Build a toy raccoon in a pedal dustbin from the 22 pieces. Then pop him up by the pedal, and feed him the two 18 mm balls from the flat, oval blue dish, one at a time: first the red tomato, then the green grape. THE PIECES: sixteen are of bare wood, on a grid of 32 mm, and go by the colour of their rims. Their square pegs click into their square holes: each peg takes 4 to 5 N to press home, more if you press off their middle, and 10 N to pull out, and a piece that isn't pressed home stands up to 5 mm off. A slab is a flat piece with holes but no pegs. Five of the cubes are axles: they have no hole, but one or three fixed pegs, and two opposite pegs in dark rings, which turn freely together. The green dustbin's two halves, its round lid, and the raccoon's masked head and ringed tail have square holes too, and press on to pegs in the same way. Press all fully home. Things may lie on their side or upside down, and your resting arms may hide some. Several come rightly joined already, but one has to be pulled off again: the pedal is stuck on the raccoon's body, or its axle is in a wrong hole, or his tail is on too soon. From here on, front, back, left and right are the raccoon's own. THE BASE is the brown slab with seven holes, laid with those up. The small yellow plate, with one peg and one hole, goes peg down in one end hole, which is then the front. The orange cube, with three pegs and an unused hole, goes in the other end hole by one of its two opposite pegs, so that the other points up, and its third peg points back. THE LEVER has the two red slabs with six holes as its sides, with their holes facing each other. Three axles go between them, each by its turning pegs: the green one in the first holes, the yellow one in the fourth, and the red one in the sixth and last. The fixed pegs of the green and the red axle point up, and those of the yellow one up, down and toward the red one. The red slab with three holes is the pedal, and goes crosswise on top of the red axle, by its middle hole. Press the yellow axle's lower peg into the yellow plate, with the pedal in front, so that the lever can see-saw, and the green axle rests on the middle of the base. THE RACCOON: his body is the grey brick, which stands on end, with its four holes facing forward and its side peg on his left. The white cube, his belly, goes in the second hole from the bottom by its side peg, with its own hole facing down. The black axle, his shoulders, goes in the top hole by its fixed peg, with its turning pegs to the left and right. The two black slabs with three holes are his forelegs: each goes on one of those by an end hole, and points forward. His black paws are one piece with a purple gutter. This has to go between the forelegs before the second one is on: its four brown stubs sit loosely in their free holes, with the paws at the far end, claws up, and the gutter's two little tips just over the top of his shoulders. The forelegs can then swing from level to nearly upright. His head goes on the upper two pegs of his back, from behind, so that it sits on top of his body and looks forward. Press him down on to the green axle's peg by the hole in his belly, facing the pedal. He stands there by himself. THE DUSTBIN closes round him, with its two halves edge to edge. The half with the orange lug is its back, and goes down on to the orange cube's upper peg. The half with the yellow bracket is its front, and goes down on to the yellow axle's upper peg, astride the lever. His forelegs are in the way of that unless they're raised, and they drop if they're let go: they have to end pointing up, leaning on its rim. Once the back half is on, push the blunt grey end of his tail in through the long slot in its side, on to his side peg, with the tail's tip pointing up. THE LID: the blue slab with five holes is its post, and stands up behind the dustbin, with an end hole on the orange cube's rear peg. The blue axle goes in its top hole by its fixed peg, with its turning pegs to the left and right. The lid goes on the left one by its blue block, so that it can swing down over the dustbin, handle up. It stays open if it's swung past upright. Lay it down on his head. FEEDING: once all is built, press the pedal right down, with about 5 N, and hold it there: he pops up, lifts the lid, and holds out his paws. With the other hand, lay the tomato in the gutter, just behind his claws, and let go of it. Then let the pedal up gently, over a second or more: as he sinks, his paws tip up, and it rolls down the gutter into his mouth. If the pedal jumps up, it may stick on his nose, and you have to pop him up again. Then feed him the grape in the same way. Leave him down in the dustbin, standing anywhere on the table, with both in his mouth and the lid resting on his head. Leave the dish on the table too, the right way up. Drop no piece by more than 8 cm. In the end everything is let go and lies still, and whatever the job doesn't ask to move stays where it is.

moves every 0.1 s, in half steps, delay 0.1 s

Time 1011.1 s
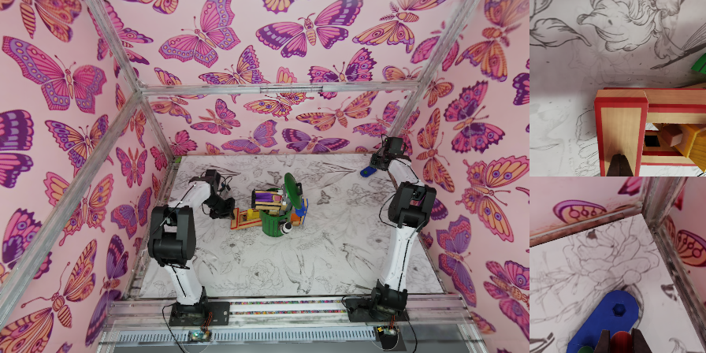C552 R637707438522574563594500467017 L464711366542591498591458501000

R492452509511500496500 L498524488495502504500
R492452509510500497500 L498524488495502504500
R492452509510500497500 L498524488495502504500
R492454509510498497500 L500524487495502504500
R493452511511498496500 L498524488495502504500
R493452511511498496500 L498524488495502504500
R492452509510500497500 L496524489495500504500
R492452509510500497500 L496524489495500504500
R493452511511500496500 L496524489495500504500
R493452511511498496500 L498524488495500504500
R493452511511498496500 L496524489495500504500
R493452511511498496500 L496524489495500504500
R493452511511498496500 L496524489495500504500
R493452511511500496500 L496524489495502504500
R493456511510500497500 L496524489495502504500
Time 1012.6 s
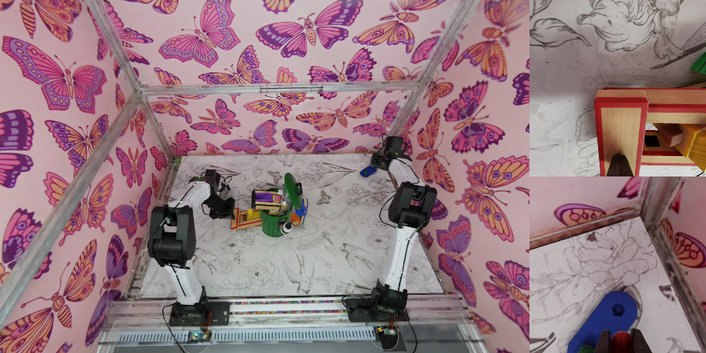C552 R637706438522574564594500467017 L464711366542591498591458501000

R492470509508500498500 L498524488495502504500
R492484509 L498524488495500504500
R492488509 L498524488495500504500
R492488509 L496524489495500504500
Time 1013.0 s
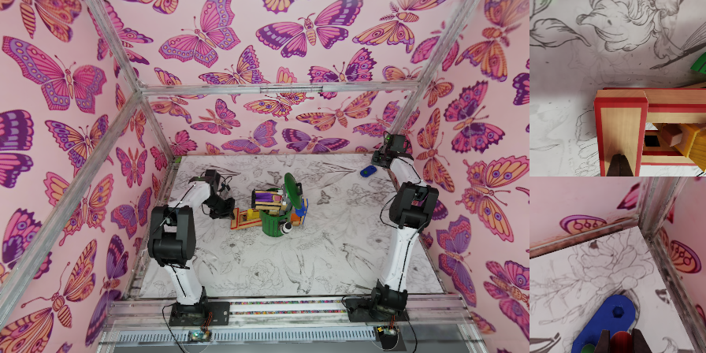C552 R637702438523572565594500467017 L464711366542591498591458501000

R492488509 L496524489495500506500
R492488509 L496524489495500506500
R492490509 L496524489495500506500
R492488507 L496524489495500506500
R492490507 L496524489495500506500
R494490508 L496524489495500506500
R496490507 L496524489495500506500
R495490506 L496524489495500506500
R473472514508498500500 L496522489495500506500
R448456520512496498500 L497520490495500506500
R427438527515494500500 L497520490
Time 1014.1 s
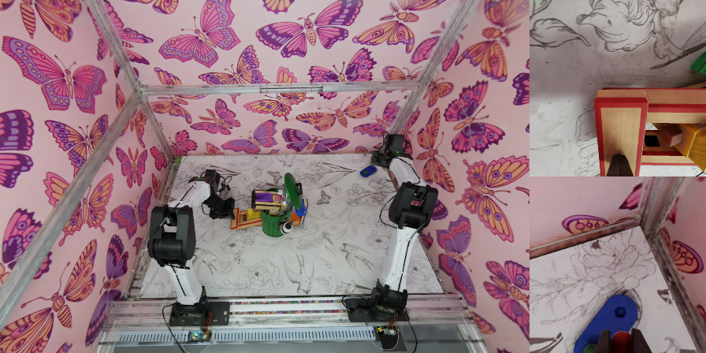C552 R635702439523572565595500467017 L464711366542591498591458501000

R416426528517494501500 L497518490
R422428524518496503500 L496518493
R431430519518498503500 L498518492
R436434515518498503500 L498518492
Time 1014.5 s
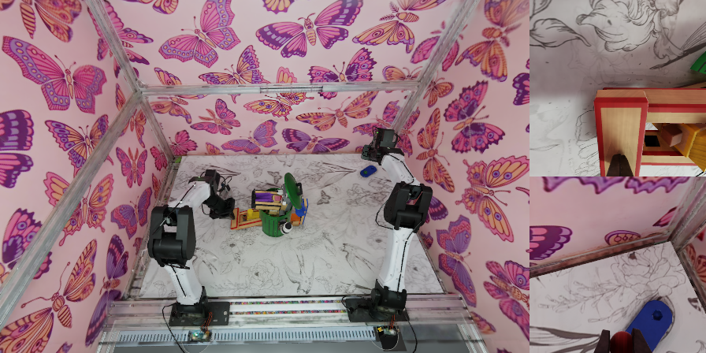C552 R622693442519568571596501473017 L464711366542591498591458501000

R434432516518498503500 L496518493
R454450512514500504500 L496518493
R451450511514500504500 L498518492
R446446508514500504500 L498518492
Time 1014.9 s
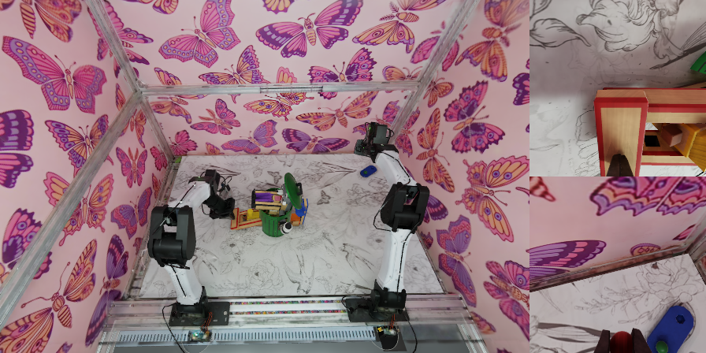C552 R612686444517564575597503476017 L464711366542591498591458501000

R436436509516500505500 L496518493
R446442508516500504500 L496518493
R444436507516498505500 L498518492
R445436504516498505500 L498518492
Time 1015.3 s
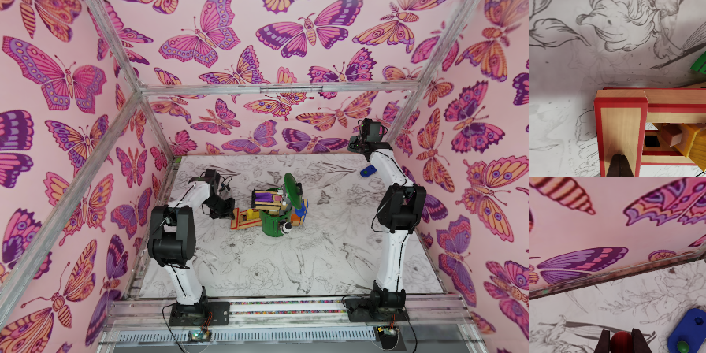C552 R602680445514561578597506478017 L464711366542591498591458501000

R438432502517498507500 L496518493
R451444503514500506500 L496518493
R446440500514498506500 L498518492
R443438499514500506500 L498518492
